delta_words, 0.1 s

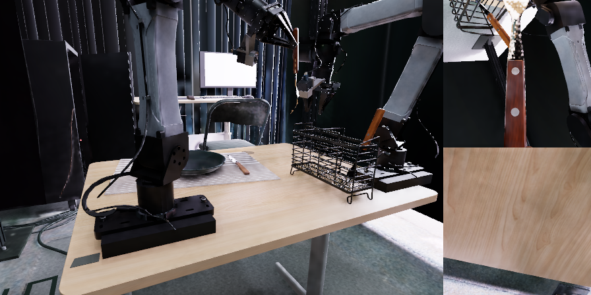R 297 72 815, -9 99 9, -71 -13 70, 42. L 158 -95 606, 76 62 -18, 47 -35 81, 14. Camera 249, 0 24 97, 100 0 0

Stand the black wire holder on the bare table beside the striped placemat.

R right 1 cw 1 close 1 L right 35 down 7 away 6 tipnear 8 cw 1 tipright 4 close 14
